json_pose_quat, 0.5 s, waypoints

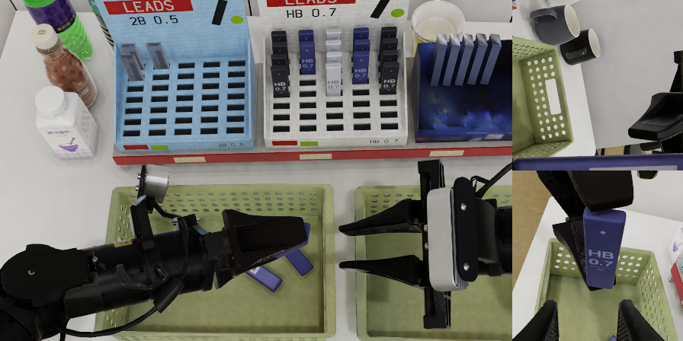R 218 -11 286, 2 94 -33, 98 5 20, 25. L 222 60 280, 36 -90 -24, -16 -31 94, 87. Camera -3 -3 879, 44 14 -89, 10 -99 -10
{"right": {"position": [0.218, -0.011, 0.286], "rotation": [0.358, -0.518, -0.631, -0.453], "gripper": 0.025}, "left": {"position": [0.222, 0.060, 0.280], "rotation": [0.584, 0.787, 0.043, 0.196], "gripper": 0.087}}

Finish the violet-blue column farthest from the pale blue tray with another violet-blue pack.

{"right": {"position": [0.222, -0.008, 0.284], "rotation": [0.352, -0.522, -0.632, -0.452]}, "left": {"position": [0.217, 0.059, 0.283], "rotation": [0.589, 0.785, 0.036, 0.191], "gripper": 0.077}}
